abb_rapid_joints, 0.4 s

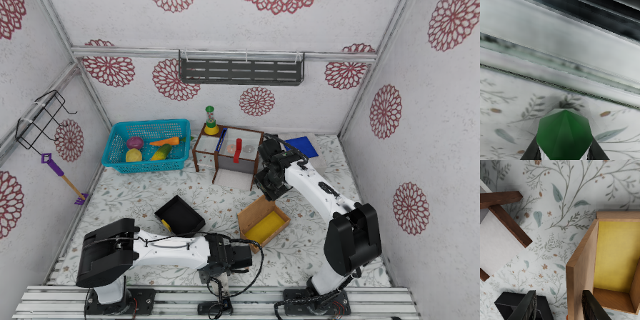R joints 24 94 80 -62 -5 78, 316 -150 150, 22 17 -96, -77 -58 -28, 40. L joints -77 104 63 -51 -7 83, 87 15 21, 13 6 -99, -33 94 1, 32. Camera -147 -51 881, 64 -1 -77, 0 -100 2
T_ROB_R: MoveAbsJ [24.0,93.9,80.1,-61.6,-4.5,77.9], vmax, fine, tool0;
T_ROB_R: g_MoveTo 40.2;
T_ROB_L: MoveAbsJ [-76.9,104.3,63.4,-50.8,-7.3,82.7], vmax, fine, tool0;
T_ROB_L: g_MoveTo 31.9;

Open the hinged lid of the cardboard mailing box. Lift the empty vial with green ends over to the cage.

T_ROB_R: MoveAbsJ [24.8,96.1,88.4,-67.8,-2.1,78.6], vmax, fine, tool0;
T_ROB_R: g_MoveTo 39.5;
T_ROB_L: MoveAbsJ [-72.3,89.2,69.3,-66.3,-5.1,81.0], vmax, fine, tool0;
T_ROB_L: g_MoveTo 17.7;
